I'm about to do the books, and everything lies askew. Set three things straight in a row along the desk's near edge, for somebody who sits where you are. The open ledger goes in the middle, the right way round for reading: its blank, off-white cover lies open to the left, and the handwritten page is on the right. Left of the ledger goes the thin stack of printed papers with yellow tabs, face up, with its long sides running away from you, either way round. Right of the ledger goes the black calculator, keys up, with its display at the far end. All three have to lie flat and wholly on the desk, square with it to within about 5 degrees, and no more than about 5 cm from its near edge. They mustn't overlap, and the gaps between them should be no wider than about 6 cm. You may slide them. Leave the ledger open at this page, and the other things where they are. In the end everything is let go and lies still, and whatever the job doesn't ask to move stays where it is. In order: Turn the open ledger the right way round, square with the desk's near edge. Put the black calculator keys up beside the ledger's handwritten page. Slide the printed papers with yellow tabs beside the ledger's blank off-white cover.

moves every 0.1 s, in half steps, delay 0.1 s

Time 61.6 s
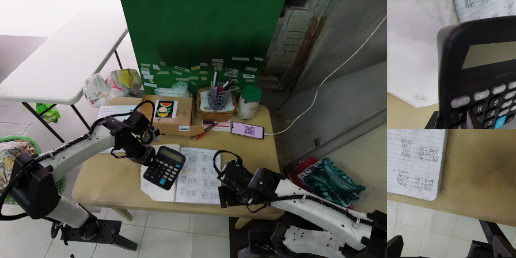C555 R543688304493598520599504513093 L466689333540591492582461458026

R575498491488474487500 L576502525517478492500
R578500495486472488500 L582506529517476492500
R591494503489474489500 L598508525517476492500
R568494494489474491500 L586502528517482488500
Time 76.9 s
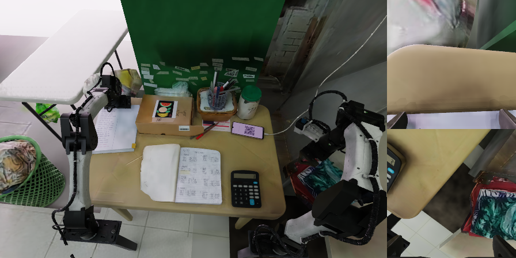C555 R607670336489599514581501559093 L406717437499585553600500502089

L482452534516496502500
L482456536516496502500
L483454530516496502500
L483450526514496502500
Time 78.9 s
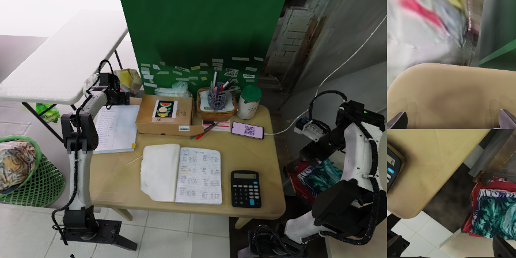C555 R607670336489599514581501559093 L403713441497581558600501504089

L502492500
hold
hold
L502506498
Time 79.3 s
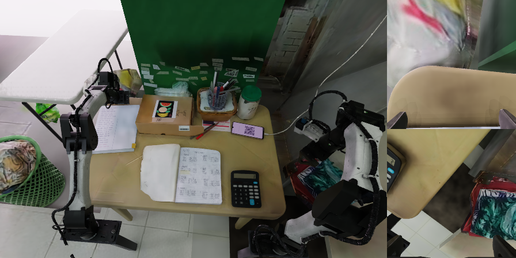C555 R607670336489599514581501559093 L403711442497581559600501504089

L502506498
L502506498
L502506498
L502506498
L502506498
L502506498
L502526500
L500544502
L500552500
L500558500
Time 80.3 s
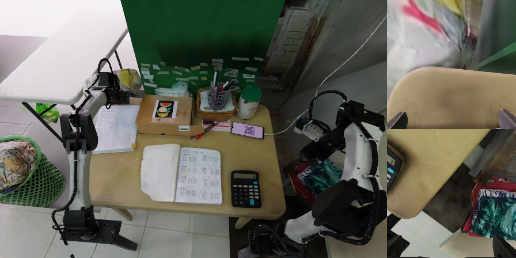C555 R607670336489599514581501559093 L403713442497580560600501504089

L502554496
L502550496
L501548488
L502540482
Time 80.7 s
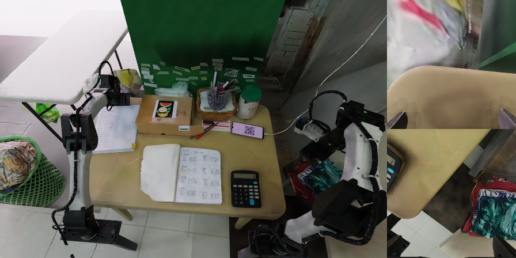C555 R607670336489599514581501559093 L403717441497580560600501504089

L502532470494500501500
L503518459494500499500
L504518447488500499500
L503520441484500500500
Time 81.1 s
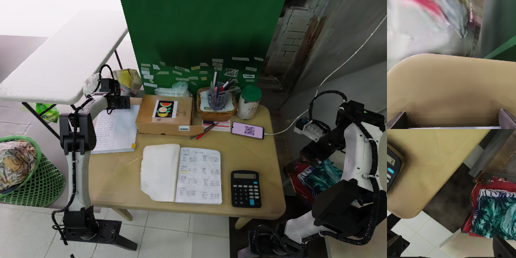C555 R607670336489599514581501559093 L403718437497581559600501504089

L504520435482500500500
L506522429480500498500
L505522423478500499500
L505524425478500499500
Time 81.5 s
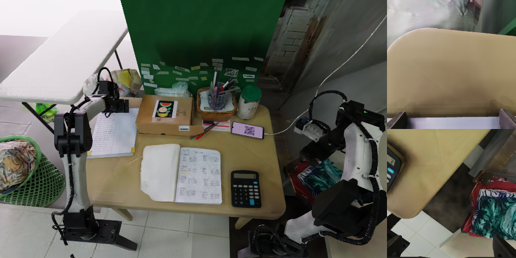C555 R607670336489599514581501559093 L403717428497584555600501504089

L507526437478500499500
L505526441480500498500
L505526443480500498500
L505526441478500499500
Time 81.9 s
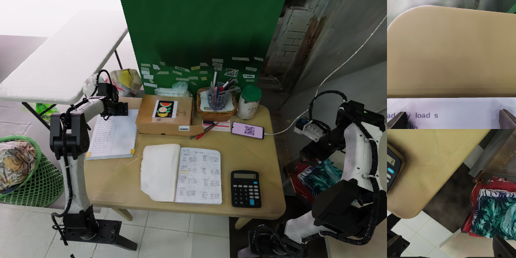C555 R607670336489599514581501559093 L403717423497585552600501504089

L506526447480500498500
L506526451480500498500
L506526449480500498500
L506526449480500498500
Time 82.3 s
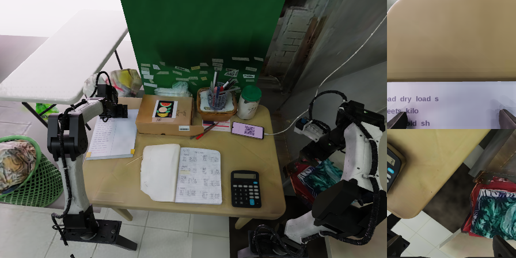C555 R607670336489599514581501559093 L404717420497586550600501504089

L504526447480500498500
L504526451480500498500
L505526457482500500500
L505526461482500500500
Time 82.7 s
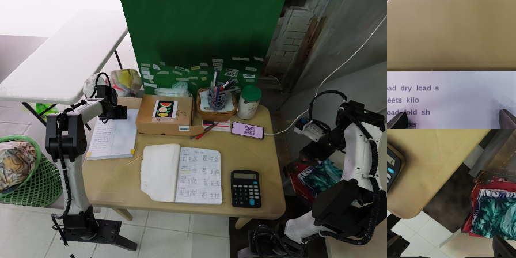C555 R607670336489599514581501559093 L404717418497587549600501504089

L504526463482500500500
L504526465484500498500
L504524465484500498500
L504524465484500500500
L502524468484500500500
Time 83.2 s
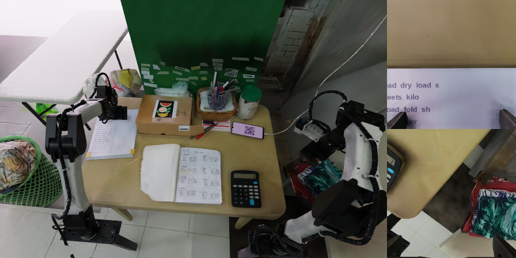C555 R607670336489599514581501559093 L404717417497588548600501504089

L503522471486500500500
L503522475488500499500
L504522479488500499500
L502520482490500499500
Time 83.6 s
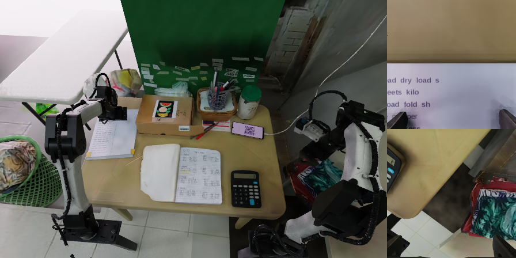C555 R607670336489599514581501559093 L404717416497588547600501504089

L502520484490500499500
L502520484490500499500
L502518484492500501500
L502518486492500501500
L502518486492502501500
L502518486492502499500
L502516486492502499500
L502516486492502501500
L501516488492500501500
L501516488492500501500
L501516488492502501500
L501516488494502501500
L501516488494502501500
L503516488494502501500
L501516488494502501500
L503516488494500501500
L501514488494500499500
L501514488494500499500
L503514488494502501500
L500520486494500501500
L500524484
L502524470494500501500
L503524457492500499500
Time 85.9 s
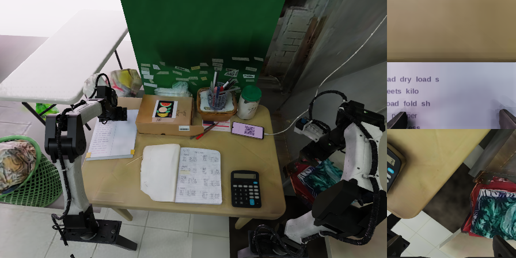C555 R607670336489599514581501559093 L404717414497589546600501504089

L503526443492500499500
L505526439492500499500
L504526433492500501500
L504526433492500501500
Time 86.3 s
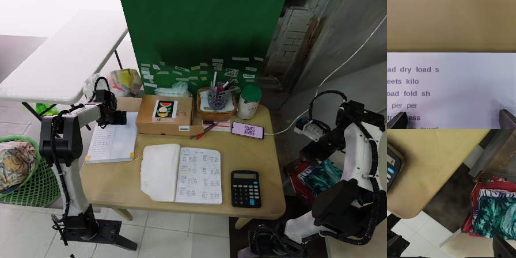C555 R607670336489599514581501559093 L404717405497589545600501504089

L502526433492500501500
L503524437492500499500
L502524451492500499500
L501524458492500499500
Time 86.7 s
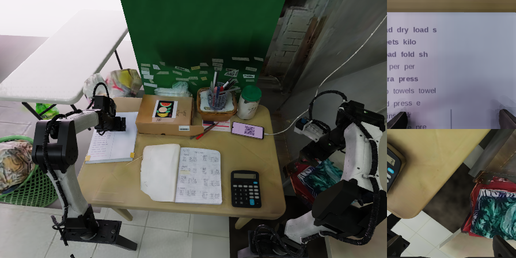C555 R607670336489599514581501559093 L405717398497590543600501504089

L501524462494500501500
L501522460492500501500
L499522462492500501500
L500522470492500499500
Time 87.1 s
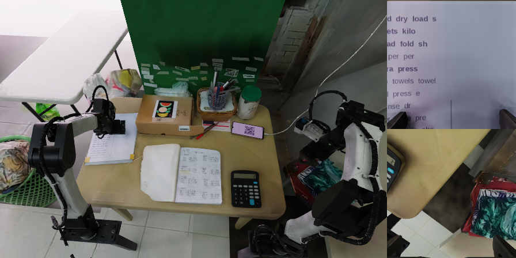C555 R607670336489599514581501559093 L405717394497590543600501504089

L500522470492500499500
L500522468492500499500
L500522464492500501500
L500522468492500501500
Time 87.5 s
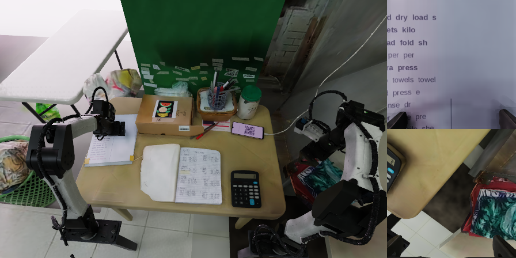C555 R607670336489599514581501559093 L405717392497590543600501504089

L501522474492500501500
L500522480492500499500
L500522480492500499500
L500522480492500499500
L500522480492500501500
L500522480492500501500
L500522480492500501500
L500522480492500501500
L500522480492500499500
L500522480492500499500
L500522482492500499500
L500520482492500501500
L498520482492500501500
L500522468492500501500
L501522454492500499500
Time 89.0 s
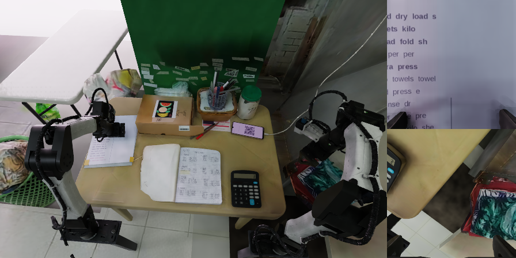C555 R607670336489599514581501559093 L405717390497590543600501504089

L502522431490500499500
L503520421490500499500
L504522413488500499500
L503522409488500499500
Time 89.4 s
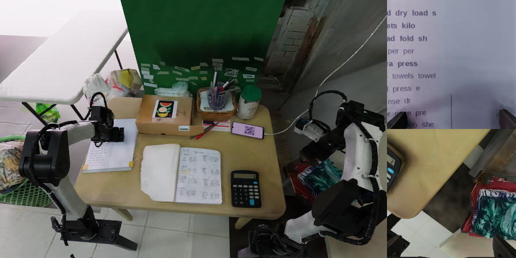C555 R607670336489599514581501559093 L406717381498591542600501503089

L503522407488500499500
L503520407488498499500
L503520407486498500500
L503520405486498500500
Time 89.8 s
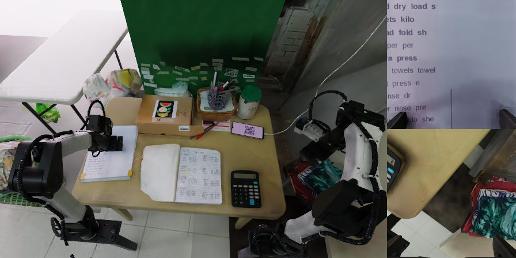C555 R607670336489599514581501559093 L406717370498591541600501503089

L503520403486498500500
L502518401486498500500
L502520401488498499500
L502520401488498499500
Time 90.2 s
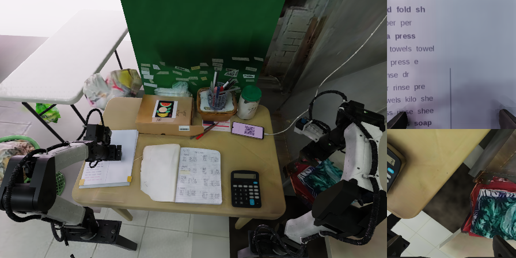C555 R607670336489599514581501559093 L407717356498592540600501502089

L501518403488498499500
L501518405488498499500
L501518407488496499500
L501518409488496499500
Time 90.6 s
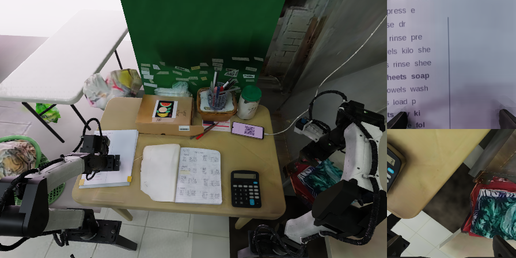C555 R607670336489599514581501559093 L408717345498592540600501502089

L499518420488496499500
L497518428486496500500
L498498450486496502500
L498478466488496499500
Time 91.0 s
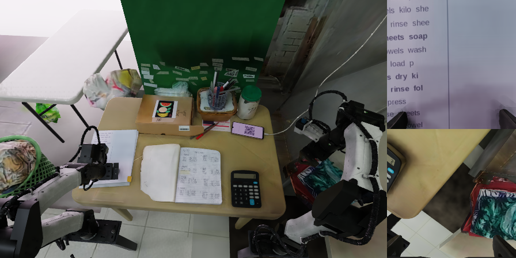C555 R607670336489599514581501559093 L408717338498592539600501502089

L496456500490496499500
L497434539
L497434591512498499500
L496436639528500499500
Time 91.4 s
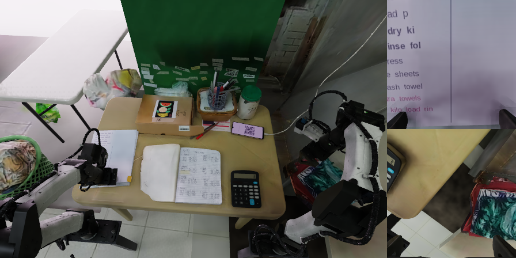C555 R607670336489599514581500559093 L408716332497598518600503503089

L496446637538500498500
L495448646542500499500
L493444664548500498500
L495442660550500498500
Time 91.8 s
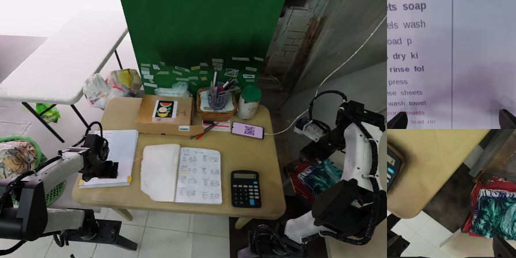C555 R607670336489599514581500559093 L408716337496599514600504503089

L494442640550500498500
L494442650552502498500
L495442646552502498500
L494442640552502498500
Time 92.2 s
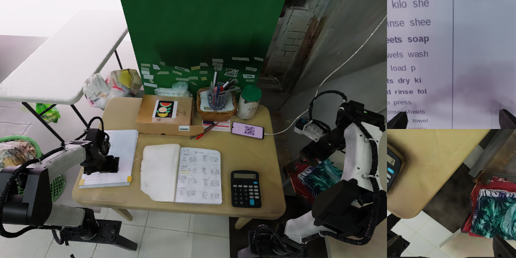C555 R607670336489599514581500559093 L407716343496599514600504503089

L496442650552502498500
L495442644552500498500
L494442640552500498500
L492442652552500498500
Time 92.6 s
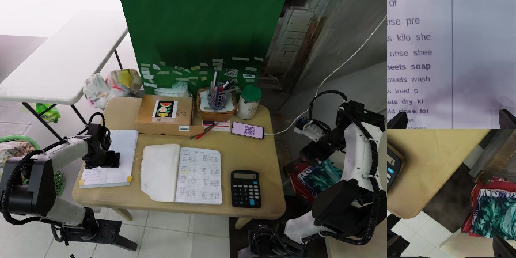C555 R607670336489599514581500559093 L407716348496599515600504503089

L493442646552500498500
L492442640552500498500
L492442650552500498500
L493442646550500498500
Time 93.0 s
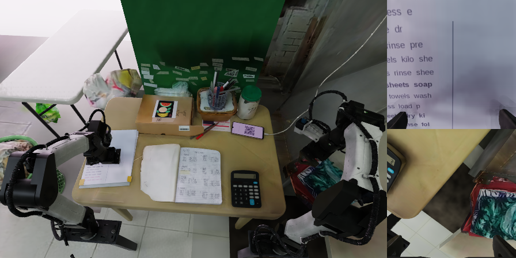C555 R607670336489599514581500559093 L407716352496599516600504503089

L492442640550502498500
L491440648550502498500
L490440640550502498500
L492442636550500496500
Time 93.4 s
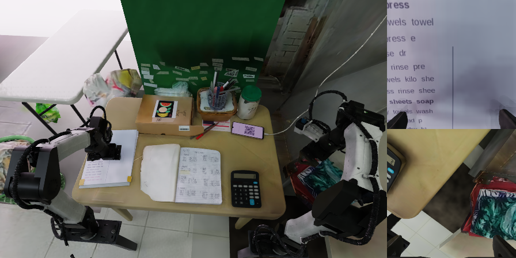C555 R607670336489599514581500559093 L407716358496598517600504503089

L491444642550500496500
L492444640550500496500
L494444634550500498500
L492442640550502498500
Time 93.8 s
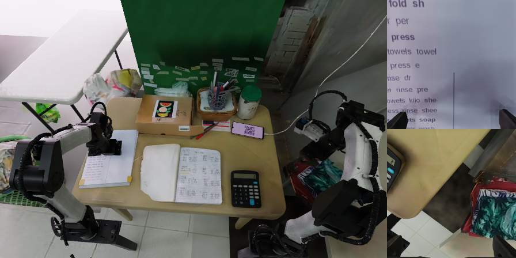C555 R607670336489599514581500559093 L406716362496598517600503504089

L492440636550502498500
L491440632550502498500
L492442634548500498500
L489442644548500498500
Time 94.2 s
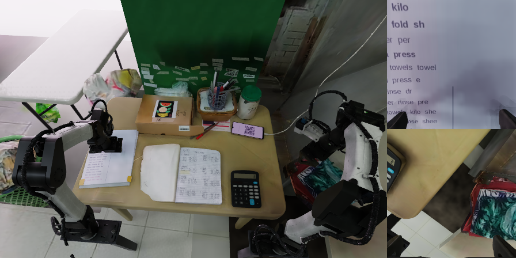C555 R607670336489599514581500559093 L406716367496598518600503503089

L490442640548500498500
L489442624546500499500
L490450618546500499500
L491454624546500499500
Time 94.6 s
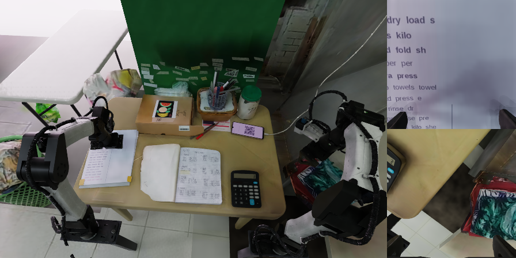C555 R607670336489599514581500559093 L406716371496598519600503503089

L491458626546500499500
L489454628548500498500
L489454630550500498500
L489458630548500498500
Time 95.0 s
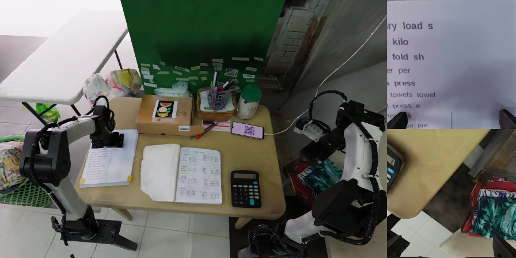C555 R607670336489599514581500559093 L407717372497598518600503503089

L489460630548500498500
L489462630548500498500
L489462624548498500500
L488462620548498500500
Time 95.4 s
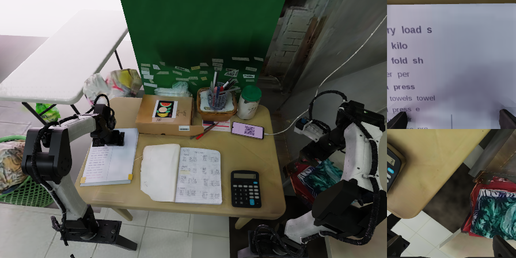C555 R607670336489599514581500559093 L407717374498598519600502502089

L488462616548498500500
L488462616548498500500
L488462616548498500500
L488460616548498500500
L487462612548498500500
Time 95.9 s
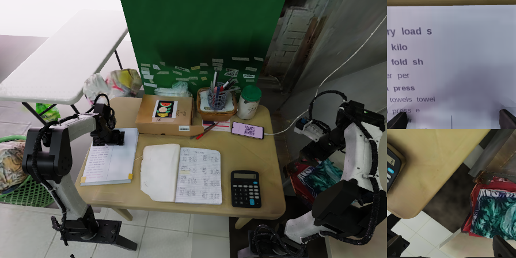C555 R607670336489599514581500559093 L407717375498598519600501502089

L487462610546498501500
L488462606546498501500
L492462600544500501500
L492464590542500501500
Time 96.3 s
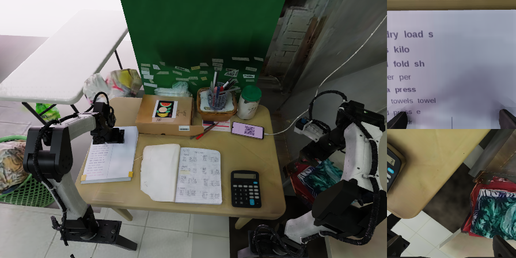C555 R607670336489599514581500559093 L406717380498597524600501503089

L497464573534500502500
L499468559528500501500
L499472546522500501500
L500478532516502500500
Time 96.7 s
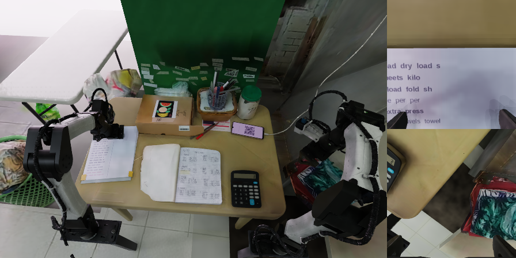C555 R607670336489599514581500559093 L406715386498594534600501504089

L500484520512500501500
L501488512508500501500
L501492506
L502494500
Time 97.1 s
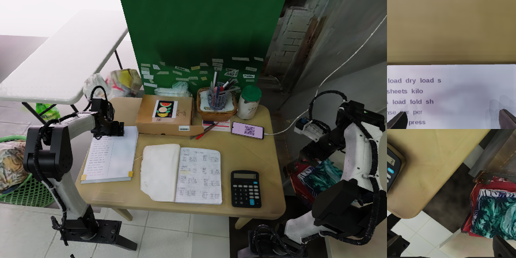C555 R607670336489599514581500559093 L405714389498592539600501503089

L502494498
L502496496
L502496496
L504496496
L502496496
L502496496
L502498496
L504500496
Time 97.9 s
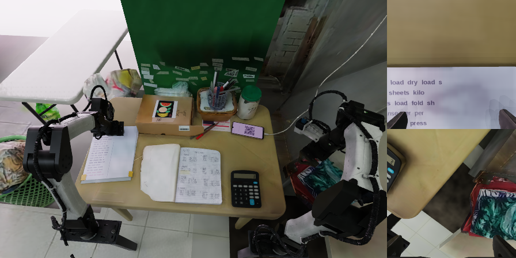C555 R607670336489599514581500559093 L405713390497592540600501503089

L501502494
L499504494
L499504494
L501504494
L501504494
L500504496
hold
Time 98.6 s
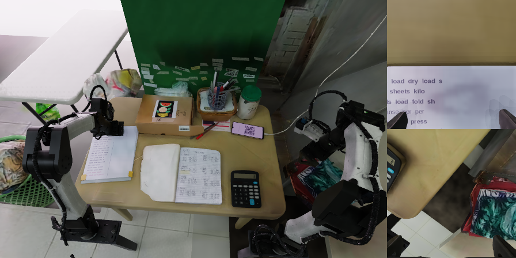C555 R607670336489599514581500559093 L405713389497592539600501503089

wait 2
L500500502496516498500
L498498504496532498500
L501496506494548497500
L499494510493554495500
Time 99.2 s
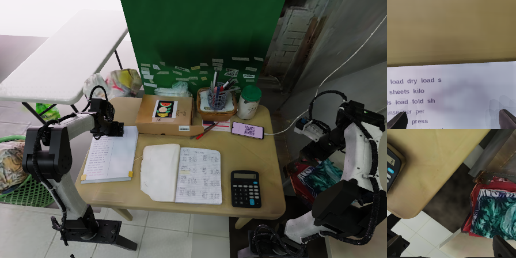C555 R607670336489599514581500559093 L405713389500592538600503495089

L502496514493560493500
L507506509489562491500
L510518503485564492500
L512526497483566492500
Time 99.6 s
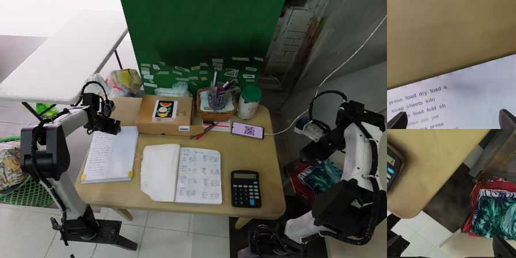C555 R607670336489599514581500559093 L403709393509592538595503470089

L513524494483566490500
L511522495483566490500
L511520493483564490496
L511522489482564488500
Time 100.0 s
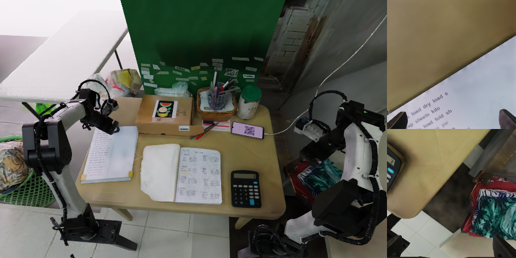C555 R607670336489599514581500559093 L402708396519593530581502441087

L512522484480564488500
L512524482480564486500
L512524480480564486500
L514522478478564486500
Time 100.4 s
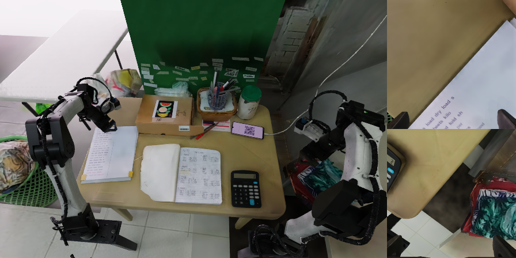C555 R607670336489599514581500559093 L402707398525594522564500423086

L511522477478562486495
L511522475476562485495
L510524469474562485500
L510524467474560485500
